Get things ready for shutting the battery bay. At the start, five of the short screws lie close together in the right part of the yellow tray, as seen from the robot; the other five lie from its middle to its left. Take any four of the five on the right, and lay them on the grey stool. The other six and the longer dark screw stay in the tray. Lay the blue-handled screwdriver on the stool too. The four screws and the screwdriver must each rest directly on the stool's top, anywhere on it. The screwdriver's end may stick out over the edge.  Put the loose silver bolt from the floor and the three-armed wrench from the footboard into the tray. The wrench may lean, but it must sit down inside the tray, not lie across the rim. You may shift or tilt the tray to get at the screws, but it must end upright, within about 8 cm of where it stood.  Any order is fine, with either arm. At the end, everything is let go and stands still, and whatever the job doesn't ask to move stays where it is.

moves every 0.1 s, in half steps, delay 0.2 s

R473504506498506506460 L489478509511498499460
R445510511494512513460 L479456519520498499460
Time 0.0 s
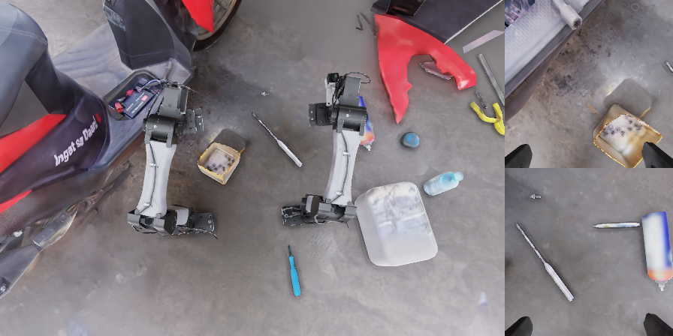C574 R561750362497589546600499508092 L448750354494588547599501511092

R423520518488520516460 L471434528530496497460
R421528524484528515462 L468412533538496496479
R445522521486530509472 L479416530538500496488
R448520521489532506490 L482414530540502497500
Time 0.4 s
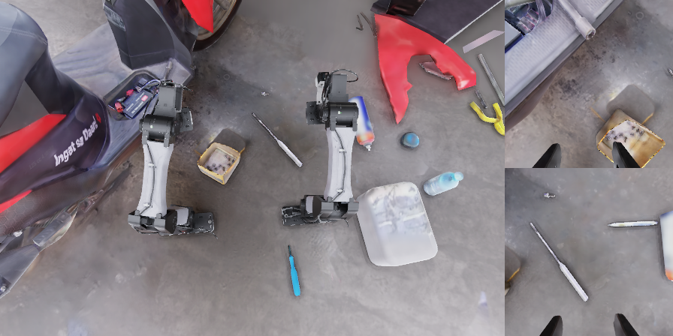C574 R549753363492591541600506506025 L443746357492585552599500515033

R446516519492534503500 L481412528541502496500
R447512518493530502500 L481410525540502497500
R443516520494532500500 L479402524542502497500
R442520518494536498500 L481398525545502497500
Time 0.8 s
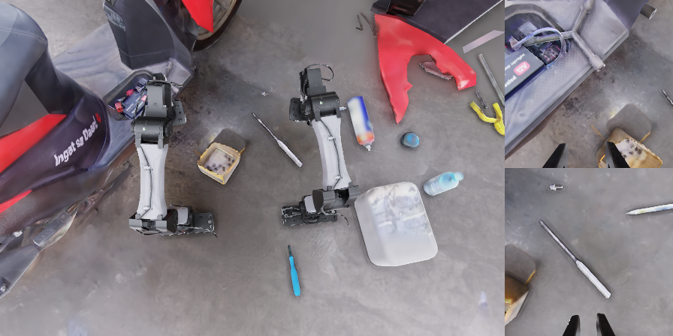C574 R538759365493594533600509496016 L439739361492578562598496517032

R444518515495532496500 L480402523542502497500
R440522514500534494500 L483402522544502498500
R443522511501534493500 L486400519544504498500
R441520510502532491500 L487404518541504499500
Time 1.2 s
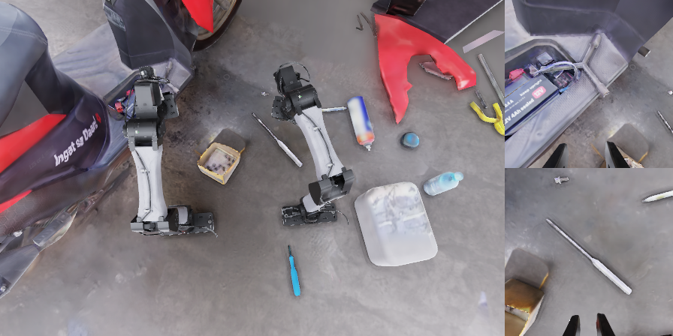C574 R528764367498596528598506484016 L435731365492570571598492519032

R437522509505532491500 L492416512534504500500
R437524506508534488500 L500430506528504501500
R436524503509532489500 L504446501523506501500
R435522499512532489500 L504452498520504501500
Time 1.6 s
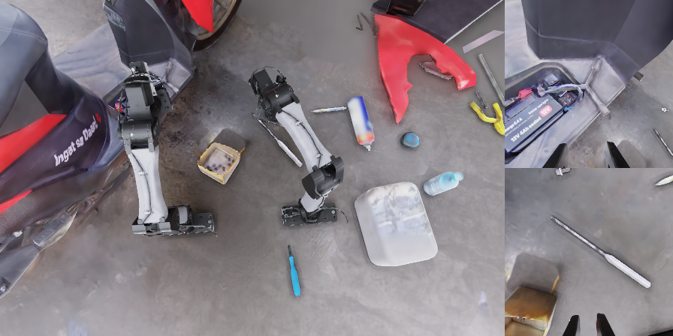C574 R516770366506597525596501474016 L433725367492563577598490519032

R437522496515532489500 L503454497519504503500
R436522492518530489500 L503456497517504502500
R435522486519528490500 L502458494514504502500
R436522482521528491500 L501466496511502502500
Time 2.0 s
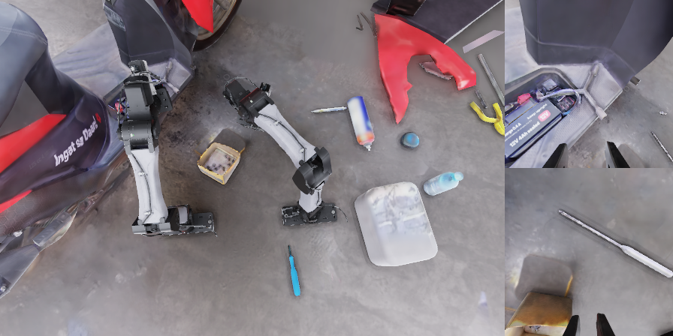C574 R503776363513595527593497464015 L433723368493561579598489517032

R436520479522528493500 L501480498507500501500
R458510490518524494500 L500496500
R461510484520522496500 L500504503
R460512479521522497500 L500506503
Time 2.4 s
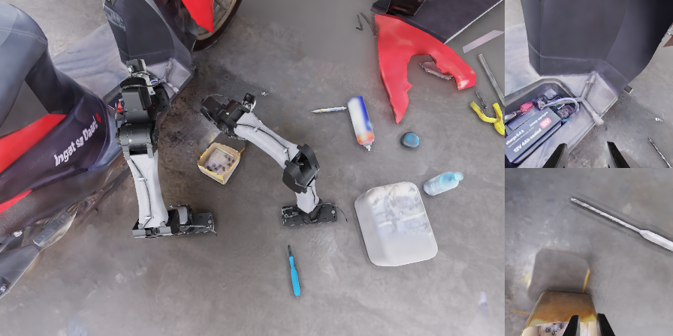C574 R491781358517593532590498457015 L433718367493555583598489516032

R448518468522520496500 L500506503
R455516472518516494500 L500506503
R460520473520516496500 L499506502
R465516473520516496500 L499506502
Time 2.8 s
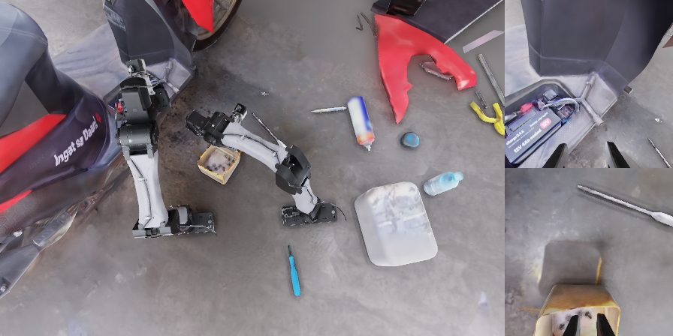C574 R482785351519591536587501451015 L433718367493555583598489516032

R465516470521516497500 L499506502
R465518470517512496500 L499506502
R479510484514512496500 L499506502
R488508492514510496500 L499506502
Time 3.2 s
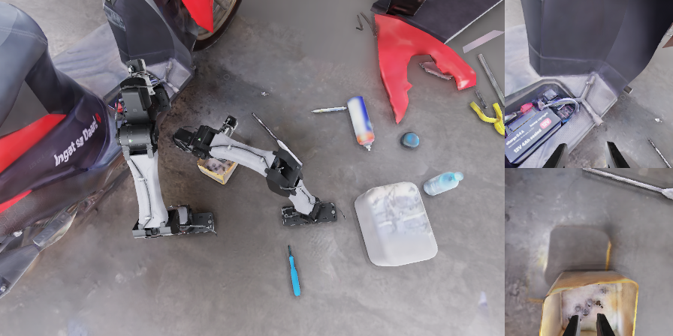C574 R476789345521589540585504447015 L433718367493555583598489516032

R494506495512510495500 L499506502
R494508492512506492500 L500504500
R495510490511504491500 L502506501
R495508493509504492500 L502506501
